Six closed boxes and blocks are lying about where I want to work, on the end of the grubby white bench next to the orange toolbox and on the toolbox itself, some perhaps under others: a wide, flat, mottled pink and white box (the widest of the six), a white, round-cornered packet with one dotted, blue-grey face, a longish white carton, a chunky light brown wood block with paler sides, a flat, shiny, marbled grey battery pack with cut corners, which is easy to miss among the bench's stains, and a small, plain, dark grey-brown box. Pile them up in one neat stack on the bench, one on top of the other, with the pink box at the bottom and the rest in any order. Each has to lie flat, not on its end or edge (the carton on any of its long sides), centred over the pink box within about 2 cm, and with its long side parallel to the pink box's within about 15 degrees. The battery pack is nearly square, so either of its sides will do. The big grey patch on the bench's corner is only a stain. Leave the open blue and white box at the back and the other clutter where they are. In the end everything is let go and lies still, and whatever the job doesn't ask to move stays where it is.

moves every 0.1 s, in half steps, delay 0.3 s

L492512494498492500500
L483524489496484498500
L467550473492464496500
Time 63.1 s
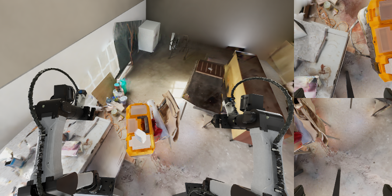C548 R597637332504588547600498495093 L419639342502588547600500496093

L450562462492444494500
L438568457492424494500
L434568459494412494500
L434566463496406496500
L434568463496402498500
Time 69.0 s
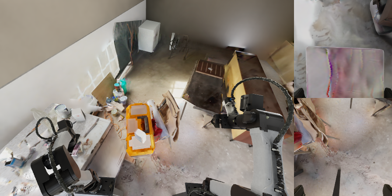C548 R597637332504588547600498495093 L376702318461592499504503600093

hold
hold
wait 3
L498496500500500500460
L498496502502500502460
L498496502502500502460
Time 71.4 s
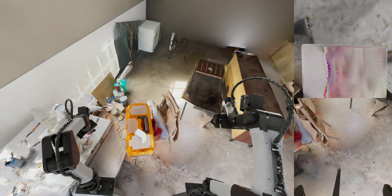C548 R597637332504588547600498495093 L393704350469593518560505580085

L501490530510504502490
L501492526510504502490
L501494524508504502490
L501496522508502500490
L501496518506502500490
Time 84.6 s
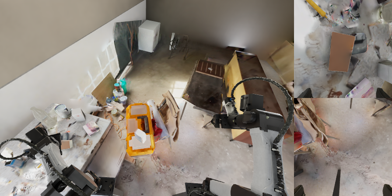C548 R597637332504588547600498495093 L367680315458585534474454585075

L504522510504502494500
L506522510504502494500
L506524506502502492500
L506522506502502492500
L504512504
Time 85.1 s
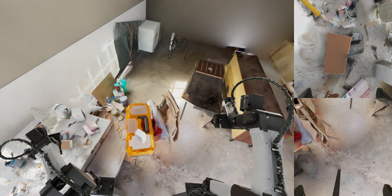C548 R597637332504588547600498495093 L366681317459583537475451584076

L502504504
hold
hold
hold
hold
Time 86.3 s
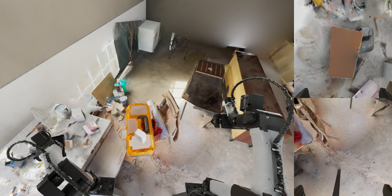C548 R597637332504588547600498495093 L367693318464585539476451584082

L463510526507506516500
L469510523505504512500
L475514519502504510500
L479516519502504508500
L481518517500504506500
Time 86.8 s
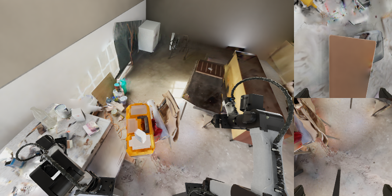C548 R597637332504588547600498495093 L362703322462582543483448584082

L483514515500502506494
L485512513500502506494
L487504513500502506492
L488502511
L492500506500502504494
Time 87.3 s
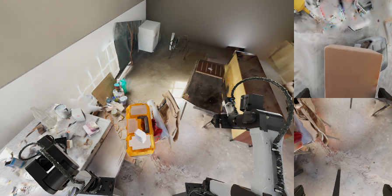C548 R597637332504588547600498495093 L359707324461581544483447583078

L492496506
L494496504
L494496504
L494496504
L496498502
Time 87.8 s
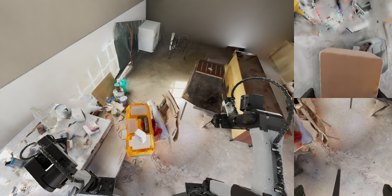C548 R597637332504588547600498495093 L358708325461581544484447583069

L496496502
L496496502
L496496502500502502460
L496496502500500502460
L498500498498500500460
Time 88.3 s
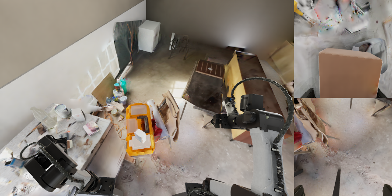C548 R597637332504588547600498495093 L358708325461581544485447583069

L498500498500500500460
L498498498500500500460
L498482500502500504490
L500468502506500510490
L508430510507506518490
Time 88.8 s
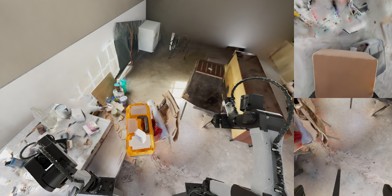C548 R597637332504588547600498495093 L358708326460580545486446583054

L517396519509512526490
L542392540493530520490
L559404555474540511490
L575438569456552506490
L587470564444556505490
L594516550436558503490
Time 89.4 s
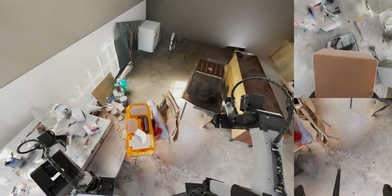C548 R597637332504588547600498495093 L362694331457575550500445583054

L592540540432560503490
L586548536434560509490
L578542543441562513490
L570536543453554514490
L560534539460546512490
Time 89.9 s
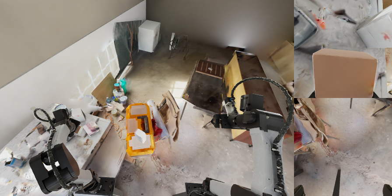C548 R597637332504588547600498495093 L379689349472588539539473588054

L541526522472530509490
L525516513480518507490
L508506500488508507490
L498498496494502504490
L494498494
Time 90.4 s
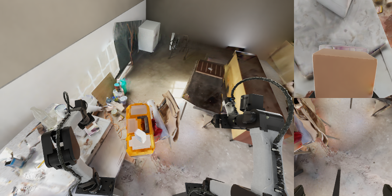C548 R597637332504588547600498495093 L394697360479595524568497573054

L494498494
L496498494
L496498494
L496498494
L496496496
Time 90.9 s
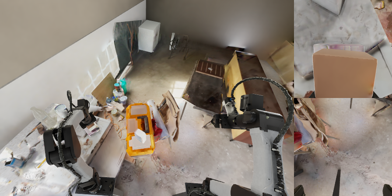C548 R597637332504588547600498495093 L395698360478595522571500571054

L498496498
L498496500
hold
hold
hold
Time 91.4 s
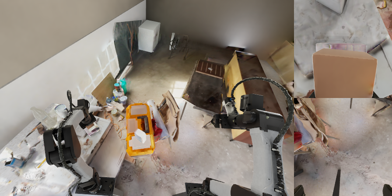C548 R597637332504588547600498495093 L395697360477595521571501571054

L496514498498498500490
L496532496498498498490
L494542494
L496550494
L502546492
L504536494
L504526498
L504520496
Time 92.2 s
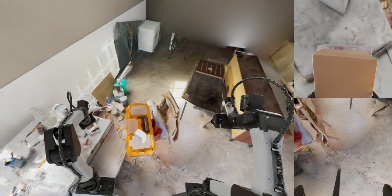C548 R597637332504588547600498495093 L394701359477595520570502572054

L504520494
L506522492
L506522492496500496532
L506518492496500496532
L504512496498500496528
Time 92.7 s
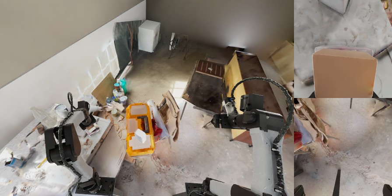C548 R597637332504588547600498495093 L393702360477595521570501572054

L504508496
L504506496
L504504498
L504502498
L502486498502500500500
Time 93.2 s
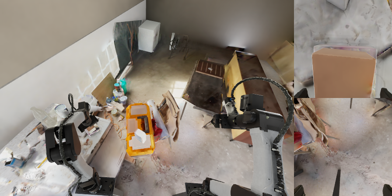C548 R597637332504588547600498495093 L393704359477595520570501572085

L502470498506500502500
L500428500520500507508
L500384502533500511508
L491374516525520519505
L483386533509540528500
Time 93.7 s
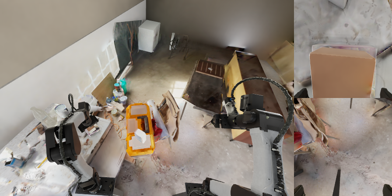C548 R597637332504588547600498495093 L394704359478595520570501572087

L478428537487558533500
L476450535474570537500
L475468529464576540500
L475472525460578540500
L475470525460580540500
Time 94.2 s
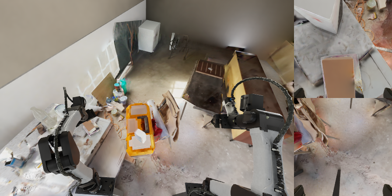C548 R597637332504588547600498495093 L391686365472590534583505555092

L477468525460580540500
L479470523460580538500
L479470523460582536500
L479472523457582534500
L481470525457582534500
